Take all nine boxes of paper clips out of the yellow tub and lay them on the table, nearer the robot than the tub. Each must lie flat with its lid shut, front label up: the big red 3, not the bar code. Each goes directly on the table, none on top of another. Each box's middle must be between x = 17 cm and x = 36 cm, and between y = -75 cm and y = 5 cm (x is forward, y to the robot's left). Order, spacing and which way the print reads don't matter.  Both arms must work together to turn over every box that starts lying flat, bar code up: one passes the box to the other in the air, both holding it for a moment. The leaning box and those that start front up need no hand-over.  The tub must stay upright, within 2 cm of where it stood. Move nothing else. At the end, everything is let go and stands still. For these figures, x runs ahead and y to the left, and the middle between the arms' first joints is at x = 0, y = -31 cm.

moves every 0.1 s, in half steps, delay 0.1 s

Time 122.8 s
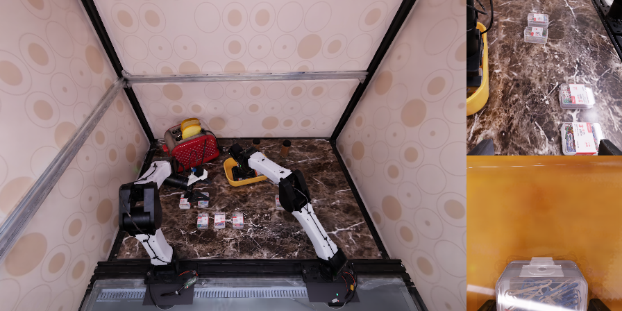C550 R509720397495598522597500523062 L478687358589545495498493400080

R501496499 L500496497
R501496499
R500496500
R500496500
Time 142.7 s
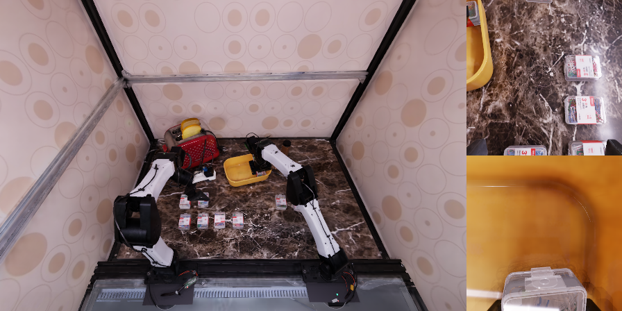C550 R533720406511598519596485524050 L477687358570572499500498400090

R500488500504500501460
R499474499508498503490
R499450499513498504490
R496428504515498507490
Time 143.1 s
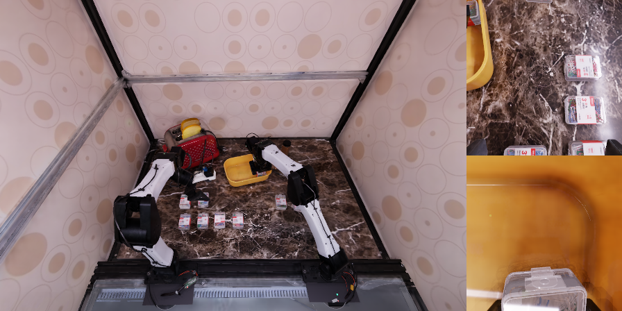C550 R534719405511597520596485524050 L477687358570572499500498400090

R486392511527498513490 L500500500501494499500
R479366512535498516490 L501498501504490496500
R468364490529500533490 L507494504510482487500
R458372474523502550490 L510486510514478480500
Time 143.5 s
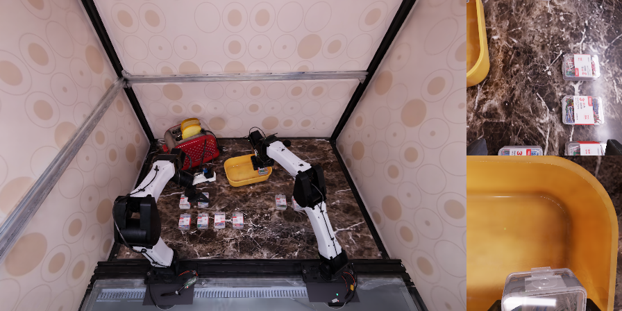C550 R534704405505595529597488523050 L477689356570572499502497400090

R447408448507502568490 L521478516520474469500
R440436438495502581490 L529472524523472461500
R435460435486502589490 L543468530522474451500
R434466441483502595490 L552460536522476442500
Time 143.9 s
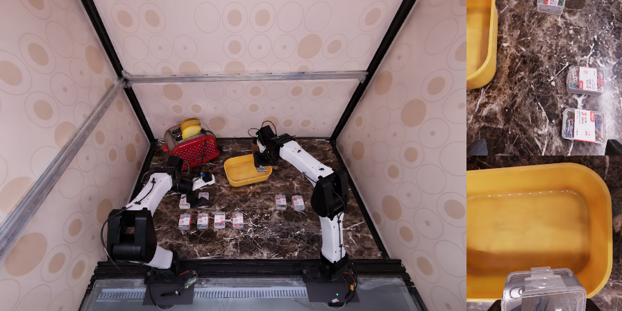C550 R530689395479592532597515521050 L479689355577563511515500401090

R433462442483502597490 L563452542521486435500
R427452442486500600490 L573444541521494430500
R425442442491498603490 L580434539521506432500
R425434442493498605490 L583428537521516432500
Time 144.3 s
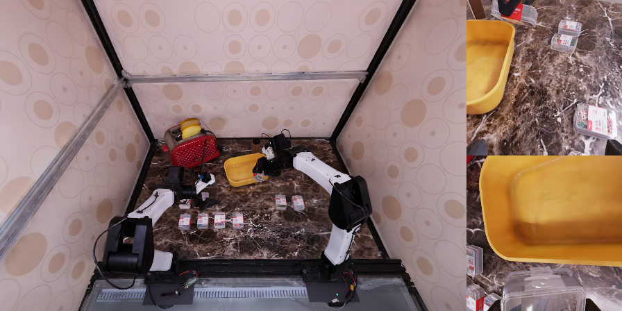C550 R527688383445580522583554510050 L487689357589540521525496403090

R429428444494498606490 L581428535518524441500
R430422445496496605490 L577432528516528448500
R437418452500496598490 L572434519518530458500
R443414458503496589490 L561436511519528465500
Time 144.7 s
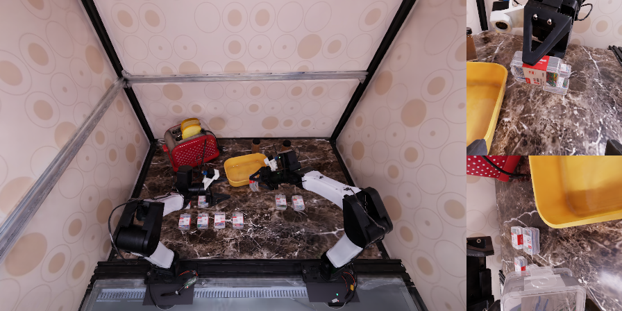C550 R521687371417552519552585498050 L499686362598515514515490402090

R452412471509494572490 L544440508520524475500
R459414475513494560490 L532444508521520482500
R469422485516492543490 L520450509520512489500
R476438490517492529490 L514462506517508492500
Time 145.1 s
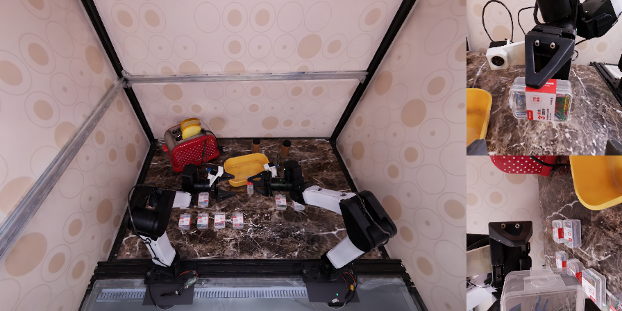C550 R518682367406526521525597493050 L505682362600504503503490401090

R482452493515492519490 L510474504513504496500
R486466491513492513490 L510480504511502497500
R487474490510492510490 L510482507511502497500
R487478490510492507490 L510482507510500496500
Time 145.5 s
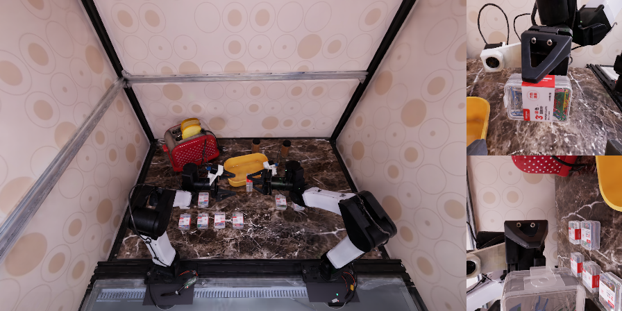C550 R517678367404518521518598496050 L505680362600503501501492400090

R489482491508494506490 L507484507509500497500
R493488493507496504490 L504492504507500499500
R497494497 L503496506
L501500504
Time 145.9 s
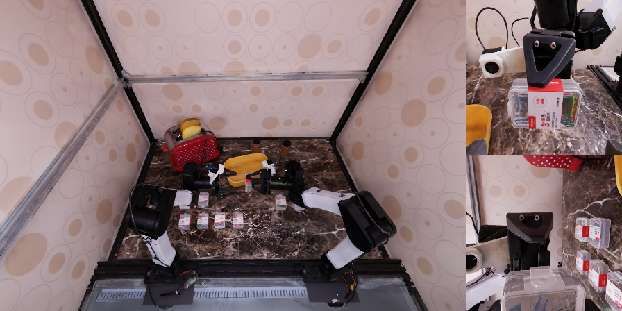C550 R515675366403515519515599500050 L506677362600502500500496400091

hold
hold
R501504501
R501504501
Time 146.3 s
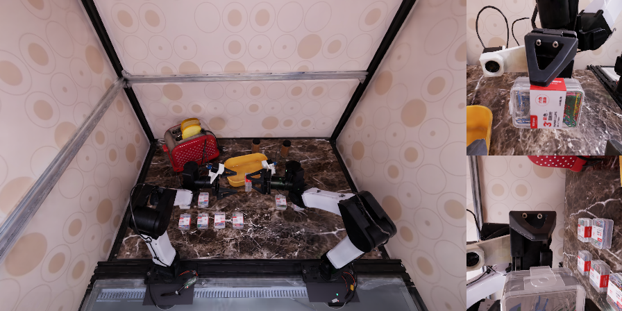C550 R515675366403514519514599501050 L506677363600502500500496400091

R501504501
R501504501
hold
hold
